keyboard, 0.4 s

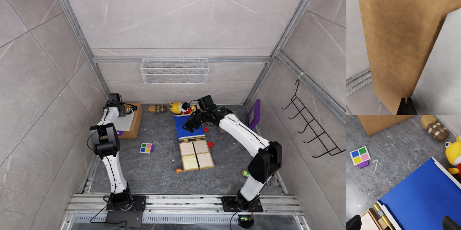R 84 655 501, -57 74 36, 53 0 85, 92. L -381 764 690, -19 76 62, 11 64 -76, 0. Camera 892, 0 76 65, 100 0 0

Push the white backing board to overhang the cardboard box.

L> r19 w6
